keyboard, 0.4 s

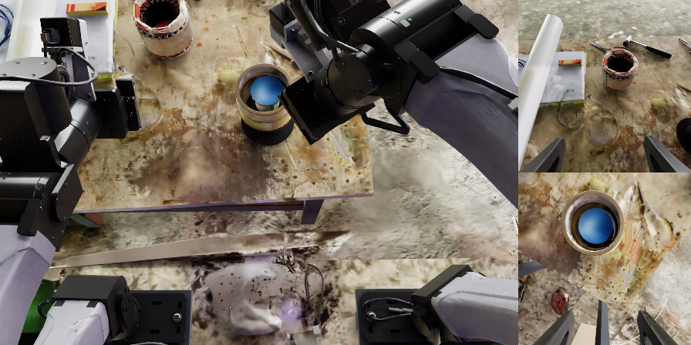R 58 519 269, -17 94 29, 82 -3 57, 59. L -229 526 310, 0 55 84, 100 1 0, 77. Camera 711, -3 95 32, 100 3 0

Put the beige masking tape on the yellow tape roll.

-
